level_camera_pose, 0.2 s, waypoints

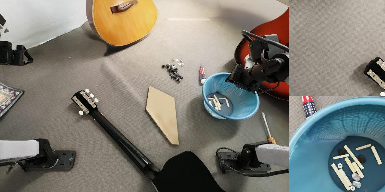R 363 530 363, -3 92 39, 90 20 -39, 43. L -438 395 365, -1 88 48, 100 2 -2, 92. Camera 707, 0 87 49, 100 0 0
R591633341497592539590520461043 L391599341499588548600502498092

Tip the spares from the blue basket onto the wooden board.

R597632331500589545586523455044
